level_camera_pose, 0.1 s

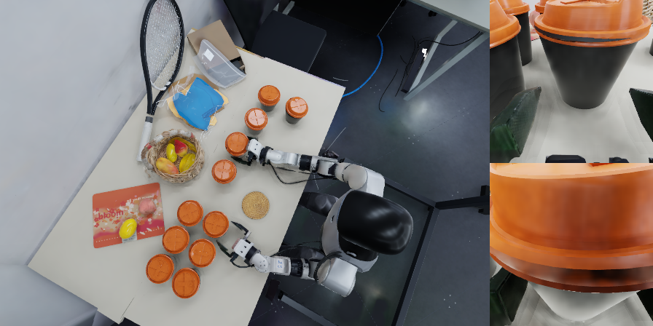R -31 927 317, -92 21 33, 33 -1 94, 81. L -67 919 -12, -78 19 59, 60 1 80, 81. Camera 955, 0 96 27, 100 0 0
R492732329408521533533499594081 L483730247422519559560501580081

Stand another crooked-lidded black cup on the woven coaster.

R492731330408520533533500594059 L486728245422518560561500579082
